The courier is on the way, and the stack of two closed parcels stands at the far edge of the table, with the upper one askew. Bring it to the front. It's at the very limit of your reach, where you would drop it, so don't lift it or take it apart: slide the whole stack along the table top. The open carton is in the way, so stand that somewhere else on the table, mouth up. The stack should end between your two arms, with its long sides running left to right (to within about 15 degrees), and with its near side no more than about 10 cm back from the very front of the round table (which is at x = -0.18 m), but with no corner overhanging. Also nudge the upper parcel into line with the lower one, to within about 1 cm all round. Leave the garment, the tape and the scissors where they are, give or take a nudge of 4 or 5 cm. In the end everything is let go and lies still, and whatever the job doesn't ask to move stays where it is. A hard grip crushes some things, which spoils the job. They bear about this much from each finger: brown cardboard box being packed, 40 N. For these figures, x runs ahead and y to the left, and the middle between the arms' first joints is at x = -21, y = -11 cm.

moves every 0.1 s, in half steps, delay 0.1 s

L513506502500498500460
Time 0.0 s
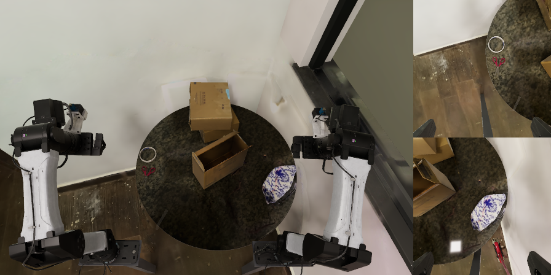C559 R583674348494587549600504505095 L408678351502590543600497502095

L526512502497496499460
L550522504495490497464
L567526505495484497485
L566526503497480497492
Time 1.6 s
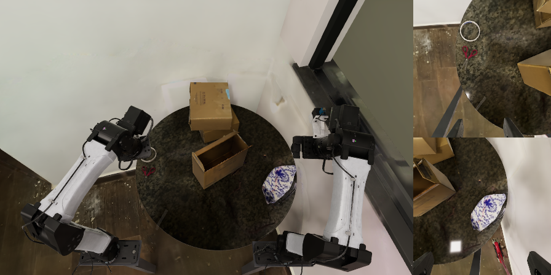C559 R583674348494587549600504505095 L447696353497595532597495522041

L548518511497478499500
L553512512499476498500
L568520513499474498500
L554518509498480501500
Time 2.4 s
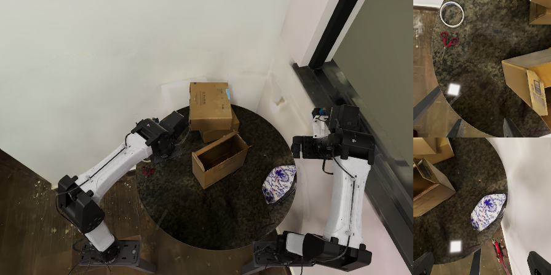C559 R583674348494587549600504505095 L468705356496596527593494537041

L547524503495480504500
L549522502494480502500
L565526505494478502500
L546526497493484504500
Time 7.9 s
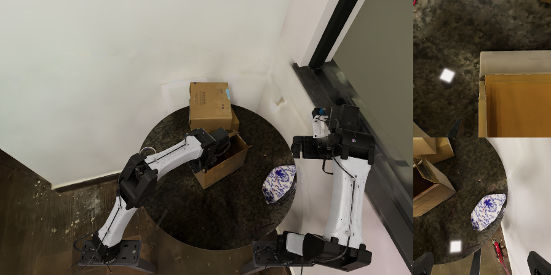C559 R583674348494587549600504505095 L494737360488598515583502556041

L500500500501500502495
L500500500501498502495
L500500500501500502490
L500498500501500502490
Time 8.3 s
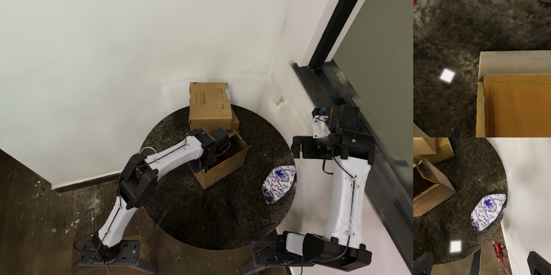C559 R583674348494587549600504505095 L494737360488598514583502556035

L500494500500500500490
L500494500500498500490
L500494500500500500490
L500494500500500500490
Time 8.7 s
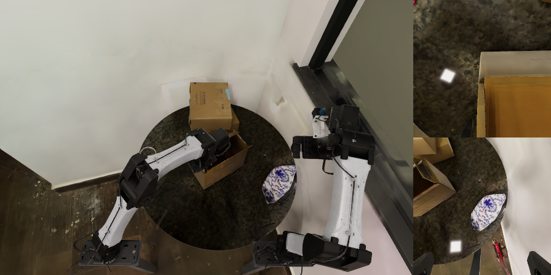C559 R583674348494587549600504505095 L494737360488598514583502556019

L500496500500500500491
L500498500500500500493
L500498500500500500495
L500500500500500500495
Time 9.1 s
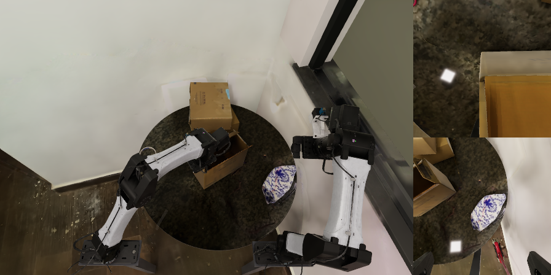C559 R583674348494587549600504505095 L494737360488598514583502556005

hold
hold
hold
L502500499500500500505
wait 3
L501494502
L501486502
L484468497
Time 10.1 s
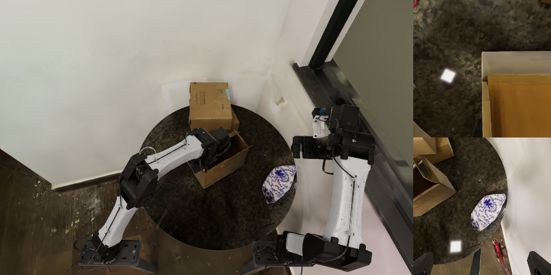C559 R583674348494587549600504505095 L494737360487598514583502556003

L468452494500498500500
L440446491502496499500
L413440487502494499500
L403436487503494497500
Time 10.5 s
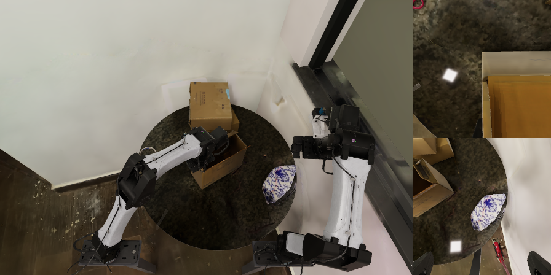C559 R583674348494587549600504505095 L490735359485598513582505557003

L410438495506494494500
L415444497506494494500
L420452502508494493500
L420454506508494493500
